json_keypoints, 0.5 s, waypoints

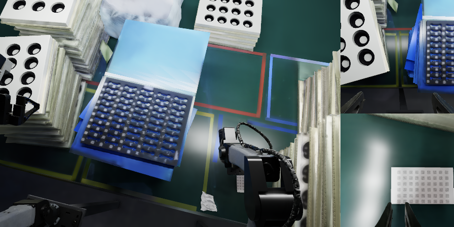R 328 -320 45, 6 -49 -87, -99 -16 2, 20. L 275 354 455, 47 -2 -88, -1 -100 2, 93. Camera 152 -64 943, 35 8 -93, 22 -97 0
{"right": {"points": [320.1, -261.4, 148.9, 347.5, -317.2, 44.3, 307.7, -323.5, 44.9]}, "left": {"points": [219.2, 356.0, 561.4, 274.8, 297.1, 456.3, 275.8, 410.3, 454.4]}}

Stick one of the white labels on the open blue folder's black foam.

{"right": {"points": [318.8, -259.9, 133.2, 345.7, -315.9, 28.7, 306.3, -321.9, 29.3]}}
